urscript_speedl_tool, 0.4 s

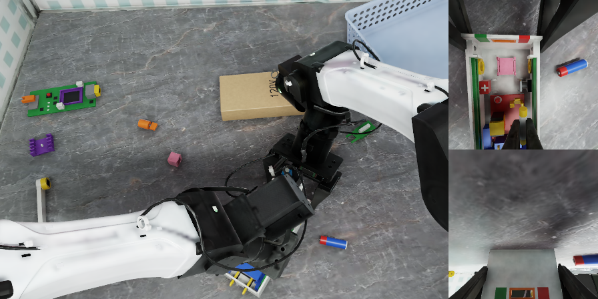R 54 681 273, -29 85 -45, 84 0 -53, 72. L 16 658 186, 30 92 24, 82 -12 -55, 7. Camera 713, -8 88 47, 100 9 0

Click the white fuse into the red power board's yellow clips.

speedl(in_tool([0.000, 0.000, 0.000, 0.00, 0.00, 0.00]), a=5) # right
rq_move(84) # right
speedl(in_tool([-0.001, -0.001, 0.000, 0.00, 0.00, 0.00]), a=5) # left
rq_move(255) # left
